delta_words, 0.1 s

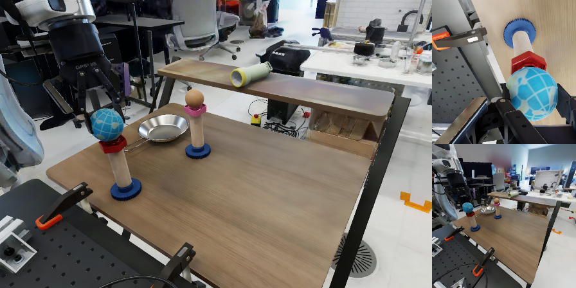R -207 239 445, 21 94 -27, 79 0 62, 49. Camera 401, -2 55 84, 100 4 0

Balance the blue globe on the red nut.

R right 1 down 7 away 2 tipaway 0 close 40
